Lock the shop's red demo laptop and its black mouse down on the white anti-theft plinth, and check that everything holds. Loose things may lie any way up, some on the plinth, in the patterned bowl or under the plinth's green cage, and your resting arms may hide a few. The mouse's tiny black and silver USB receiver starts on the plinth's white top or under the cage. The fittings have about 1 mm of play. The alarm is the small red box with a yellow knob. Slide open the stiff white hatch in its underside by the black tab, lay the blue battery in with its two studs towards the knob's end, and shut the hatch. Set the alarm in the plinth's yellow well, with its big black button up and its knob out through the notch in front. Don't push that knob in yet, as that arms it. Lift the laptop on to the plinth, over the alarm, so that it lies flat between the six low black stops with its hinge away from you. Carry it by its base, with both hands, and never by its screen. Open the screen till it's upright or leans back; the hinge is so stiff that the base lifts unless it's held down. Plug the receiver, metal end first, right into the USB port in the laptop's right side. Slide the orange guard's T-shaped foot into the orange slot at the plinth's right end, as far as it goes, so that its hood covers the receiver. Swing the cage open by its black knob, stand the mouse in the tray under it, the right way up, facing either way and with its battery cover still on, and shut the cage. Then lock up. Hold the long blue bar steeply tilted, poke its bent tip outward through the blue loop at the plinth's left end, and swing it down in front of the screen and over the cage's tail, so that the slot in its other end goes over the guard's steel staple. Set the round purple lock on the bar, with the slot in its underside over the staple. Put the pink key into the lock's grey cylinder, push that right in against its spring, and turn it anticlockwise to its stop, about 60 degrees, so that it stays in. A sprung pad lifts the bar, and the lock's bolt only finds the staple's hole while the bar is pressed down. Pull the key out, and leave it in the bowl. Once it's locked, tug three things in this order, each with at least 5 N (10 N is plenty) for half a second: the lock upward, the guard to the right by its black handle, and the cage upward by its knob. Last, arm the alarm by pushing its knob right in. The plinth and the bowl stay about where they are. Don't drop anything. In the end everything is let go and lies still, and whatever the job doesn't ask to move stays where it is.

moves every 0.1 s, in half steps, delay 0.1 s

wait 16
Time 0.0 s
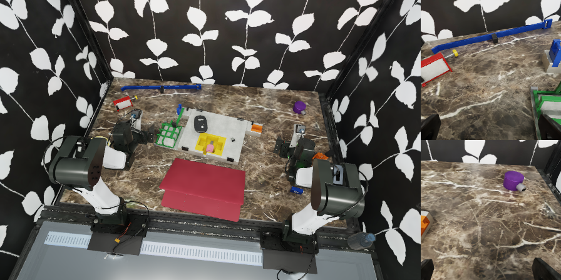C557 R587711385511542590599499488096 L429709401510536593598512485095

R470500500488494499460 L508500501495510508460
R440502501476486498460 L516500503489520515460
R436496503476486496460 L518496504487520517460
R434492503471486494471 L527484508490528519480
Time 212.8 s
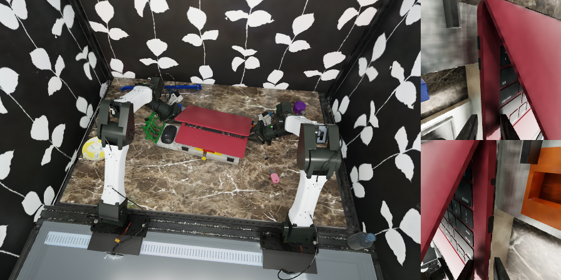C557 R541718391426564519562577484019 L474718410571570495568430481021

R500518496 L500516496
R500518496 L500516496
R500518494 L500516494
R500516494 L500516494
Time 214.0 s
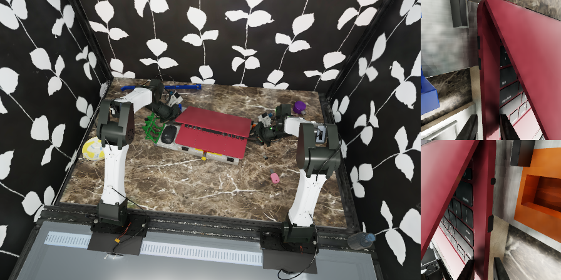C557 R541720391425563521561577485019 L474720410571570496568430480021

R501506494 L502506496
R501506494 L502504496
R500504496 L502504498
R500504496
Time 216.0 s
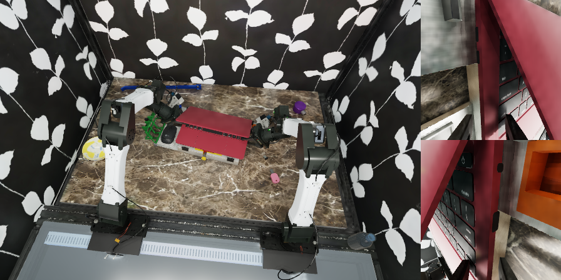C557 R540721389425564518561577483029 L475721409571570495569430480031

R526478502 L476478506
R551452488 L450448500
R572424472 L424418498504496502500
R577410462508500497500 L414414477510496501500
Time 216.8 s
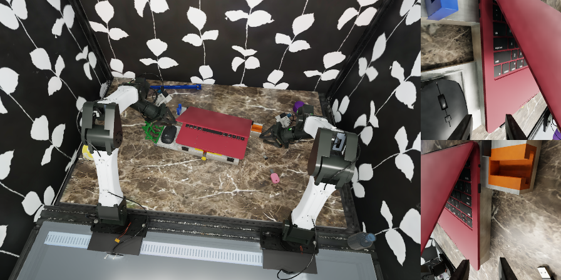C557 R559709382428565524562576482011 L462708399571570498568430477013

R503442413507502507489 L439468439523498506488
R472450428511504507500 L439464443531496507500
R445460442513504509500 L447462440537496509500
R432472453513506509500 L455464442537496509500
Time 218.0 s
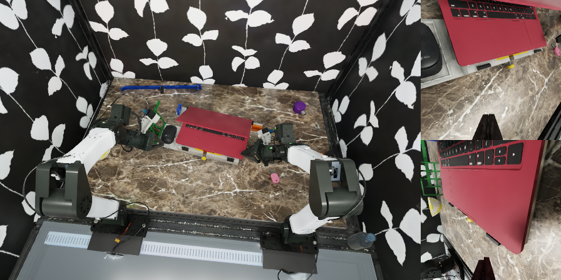C557 R531711365424559528556581484000 L458698367569567527568451446000

R500492530510510499500 L527478484551482510500
R504492524508508497500 L530474496555480508500
R503494518506506498500 L541474511557476507500
R503496514506504498500 L548476522559474505500
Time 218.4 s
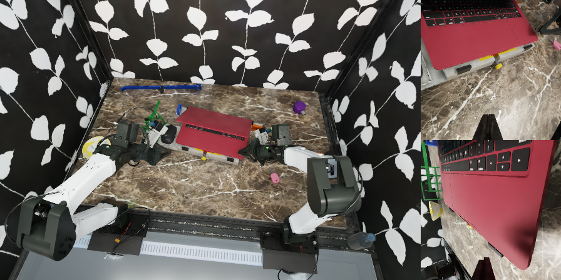C557 R531711368424558531555582483000 L467697357569562538567467433000

R503496510504502498500 L556474544554470504500
R502496506 L555472564552466500500
R500498504 L548468574548464496500
R500496504 L549468582544466492500
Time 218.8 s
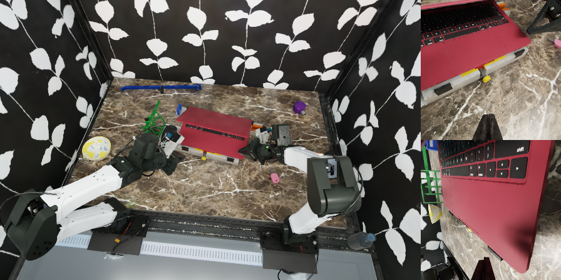C557 R532711369425558533556581484000 L481699355567556548566484427000

R500496502 L549468584539468491500
R500496502 L549464584535470489500
R500496502 L534452573531472485500
R500496502 L532436572533474481500
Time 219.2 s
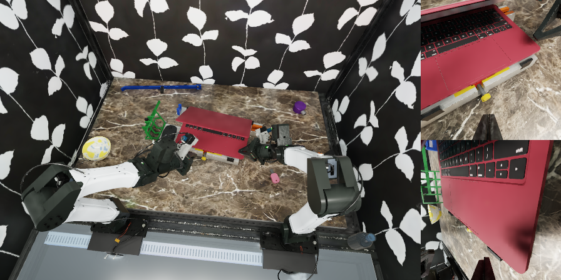C557 R532711369425558533556581484000 L490704360563554555569494428000

R500496502 L530434568531476481500
L529446562525480484500
L523452556521480486500
L514454553521480486500
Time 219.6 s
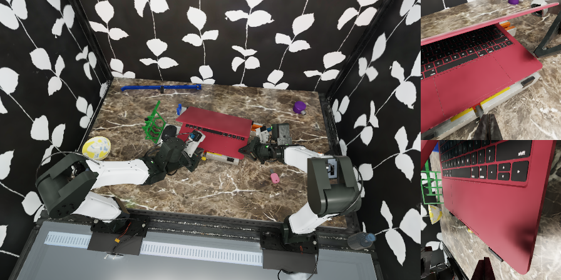C557 R532710369425558533556581484000 L496702365564548560570497429000

L510454547519482488500
L508458546517482489500
L508458546517482491500
L508460544517482491500
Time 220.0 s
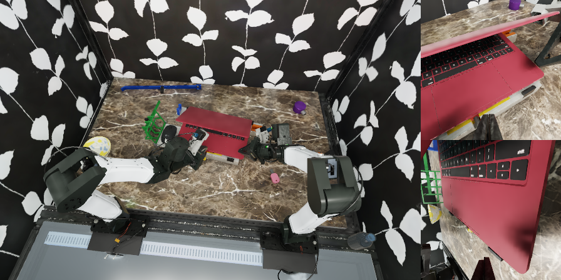C557 R532711369426558533556581484000 L499701366564546562571498429000

L505462542517484491500
L499462540515484491500
L495460539513484491500
L493460537513484491500
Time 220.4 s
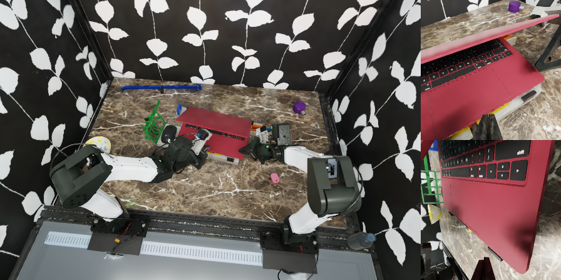C557 R532711369426558533556581484000 L501701367564545563570499429000

L491462535513484491500
L489464535511484491500
L489466533511484491500
L491468531509484491500
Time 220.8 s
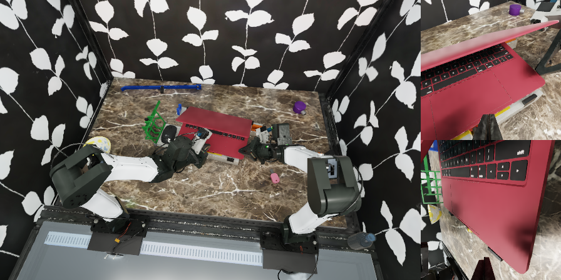C557 R532711369426558533556581484000 L501699369563542565572500430000

L492476523507488493500
L493486515504492496500
L495496508
hold
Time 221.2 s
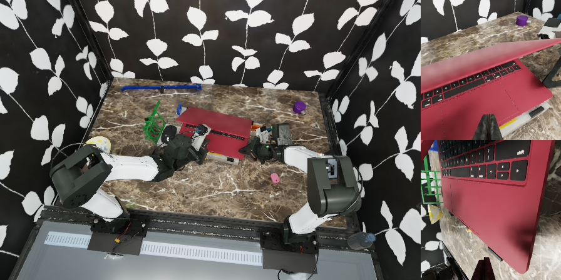C557 R532711369426558533556581484000 L501696372561538570575501434000

hold
hold
hold
hold
hold
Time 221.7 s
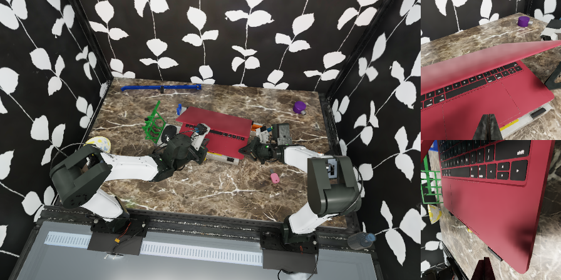C557 R532711369425558533556581484000 L501696372561538570575501434000

hold
R502514502502502500500 L503508512
R506528503 L504514526
R508536503 L507518538
R508546495 L511518537
R503544492 L515512535
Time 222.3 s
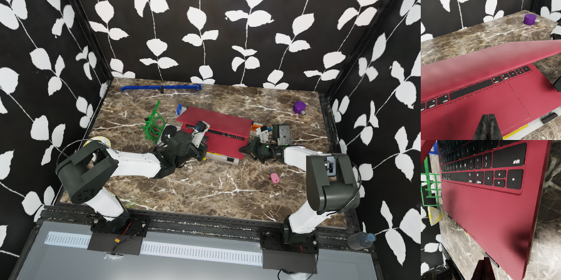C557 R533713370426558534556581484000 L500700378558540571577500437000

R501538492 L517510535504506498500
R501528492 L516504521504506498500
R501520492 L513500509504506500500
R501514490 L510484503504506500500
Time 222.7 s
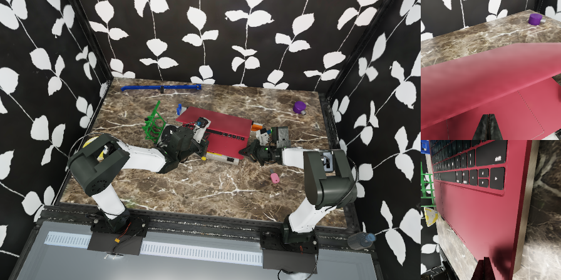C557 R533716371426557535556582485000 L501702382559539571577499437000

R501514490 L511472507504506500500
R501516488 L511462513504506502500
R501516488 L509460515502504504500
R501514490 L508450521500504504500
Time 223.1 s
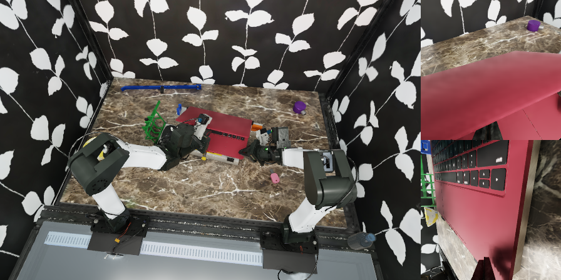C557 R533717370426557535556582485000 L503698385559538571577499436000

R500510494 L511434531
R500504498 L512410547506504500500
R500504498 L515398555510502497500
R500504498 L515404557512502497500
